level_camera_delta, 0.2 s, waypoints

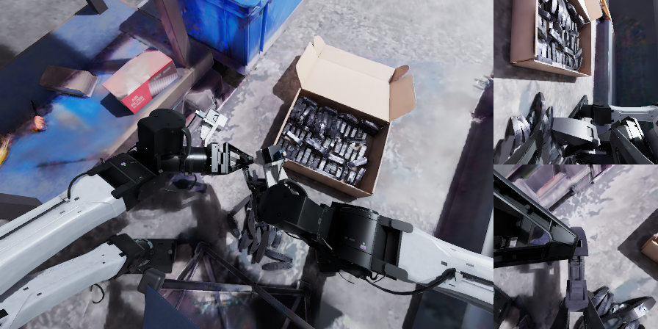R 21 436 84, -50 69 52, 86 34 37, 15. L -10 420 136, 90 42 10, 43 -88 -19, 66. Camera 610, 0 96 29, 100 0 0

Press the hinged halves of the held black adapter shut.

R500500500500500499485 L507500508504497502480
